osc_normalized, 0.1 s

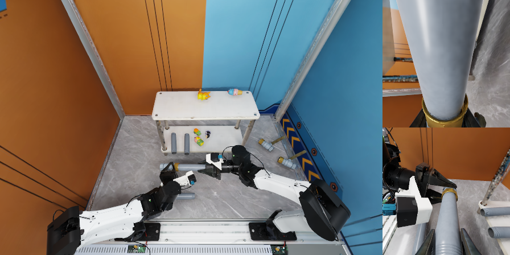R 223 18 206, 7 98 -19, 99 -5 11, 34. L 240 150 175, 97 -5 -23, -24 -15 -96, 40. Camera -124 53 893, 65 1 -76, 0 -100 -1

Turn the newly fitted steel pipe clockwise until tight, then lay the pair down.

[-0.002, 0.000, 0.000, 0.020, 0.316, -0.069, 1.00, -0.002, 0.002, -0.002, 0.000, 0.000, 0.000, 1.00]
